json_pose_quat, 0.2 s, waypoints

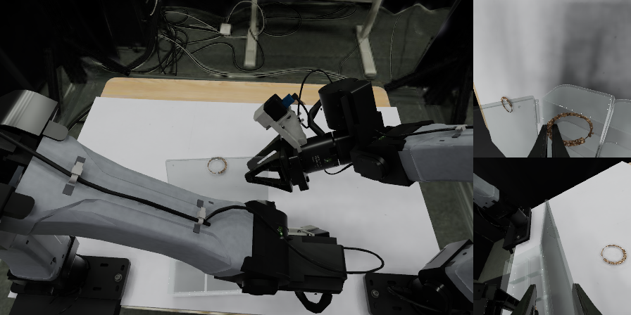R 173 -7 132, -11 92 -39, 89 -9 -45, 37. L 92 -14 59, 55 1 -84, -83 -8 -55, 6. Camera -85 -3 579, 53 5 -84, 6 -100 -2
{"right": {"position": [0.173, -0.007, 0.132], "rotation": [0.493, -0.692, -0.463, -0.253], "gripper": 0.037}, "left": {"position": [0.092, -0.014, 0.059], "rotation": [0.199, -0.704, 0.649, -0.206], "gripper": 0.006}}

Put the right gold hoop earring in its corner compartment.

{"left": {"position": [0.090, -0.004, 0.043], "rotation": [0.213, -0.700, 0.655, -0.186], "gripper": 0.000}}
